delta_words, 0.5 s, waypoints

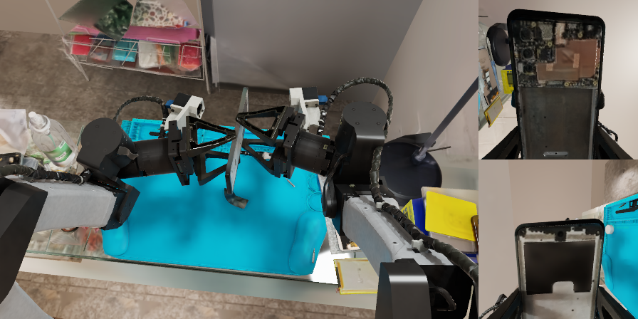R 10 542 340, -91 10 40, 10 100 -2, 71. L -13 542 310, 99 -8 9, -8 -100 3, 71. Camera 753, 0 88 47, 100 0 0

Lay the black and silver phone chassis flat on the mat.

R right 2 away 1 tipnear 1 cw 1 close 15 L right 1 up 1 near 2 cw 1 open 16
